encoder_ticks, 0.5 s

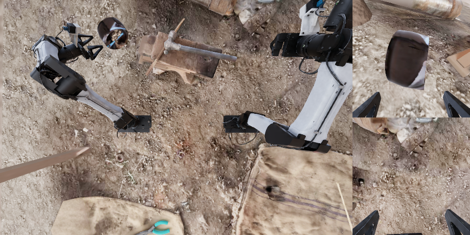R joints -13 77 97 -83 -6 -10, 279 -346 300, 46 0 -89, -2 -100 -1, 95. L joints 42 130 99 -65 63 83, 406 469 111, 57 -69 -45, -68 -70 22, 90. Camera 15 13 851, 1 6 -100, 0 -100 -6
1901,2926,3148,1107,1982,1929,95,2530,3522,3173,1304,2765,2988,90

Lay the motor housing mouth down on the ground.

1901,2926,3148,1107,1982,1929,95,2530,3521,3171,1277,2760,2986,91
